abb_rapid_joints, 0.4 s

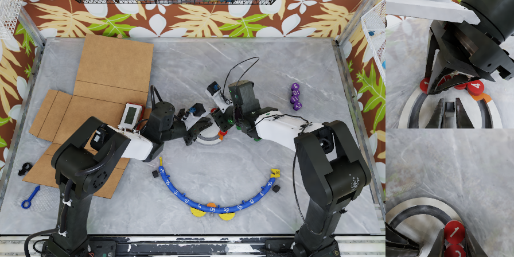R joints 23 112 63 -1 -11 -15, 426 -87 28, 48 42 -77, 66 -75 0, 25. L joints -33 127 58 46 32 14, 385 -56 38, 36 -87 -34, -93 -38 -1, 11. Camera -4 -2 854, 41 -1 -91, -1 -100 0
T_ROB_R: MoveAbsJ [23.0,112.4,63.2,-1.3,-11.1,-14.5], vmax, fine, tool0;
T_ROB_R: g_MoveTo 24.9;
T_ROB_L: MoveAbsJ [-33.0,126.9,57.6,45.6,31.6,13.9], vmax, fine, tool0;
T_ROB_L: g_MoveTo 10.7;

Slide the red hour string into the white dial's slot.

T_ROB_R: MoveAbsJ [20.9,116.6,69.8,-7.5,-23.1,-30.1], vmax, fine, tool0;
T_ROB_R: g_MoveTo 0.0;
T_ROB_L: MoveAbsJ [-33.0,126.9,57.7,45.7,32.6,13.5], vmax, fine, tool0;
T_ROB_L: g_MoveTo 0.0;
